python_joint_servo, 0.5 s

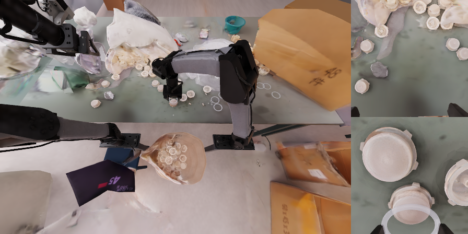R joints 53 125 100 -65 1 52, 251 23 51, 0 -1 -100, 0 -100 1, 55. L joints 13 76 98 -83 7 11, 276 356 320, 49 0 -87, 0 -100 0, 92. Camera -90 0 565, 39 1 -92, 2 -100 -1
right.servo_j([0.922, 2.178, 1.745, -1.133, 0.011, 0.914])
right.gripper.move(0.055)
left.servo_j([0.220, 1.323, 1.717, -1.452, 0.114, 0.190])
left.gripper.move(0.092)

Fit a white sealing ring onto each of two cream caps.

right.servo_j([0.924, 2.187, 1.700, -1.079, 0.011, 0.927])
right.gripper.move(0.049)
